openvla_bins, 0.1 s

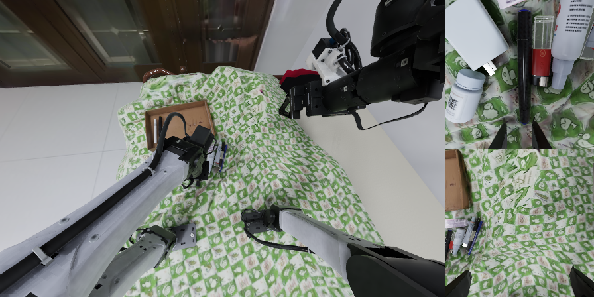R 200 -103 326, -14 -6 99, 98 -11 14, 92. L -105 99 491, -9 35 93, 99 9 7, 21. Camera 568, 7 -40 -91

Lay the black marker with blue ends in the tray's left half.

128 128 128 128 128 128 255 128 129 131 128 127 128 58
